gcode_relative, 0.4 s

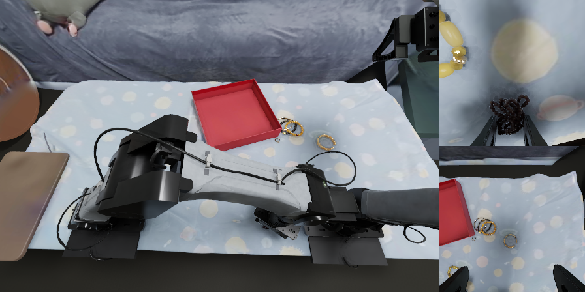R 272 -346 311, 48 2 -88, 2 -100 -1, 92. L 0 -121 14, -1 3 -100, -50 -87 -2, 31. Camera -80 9 548, 50 1 -87, 2 -100 0

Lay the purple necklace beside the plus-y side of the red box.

T2 G91 G1 X0.1 Y-8.1 Z12.2 A-0.2 B0.0 C0.0 S0.0
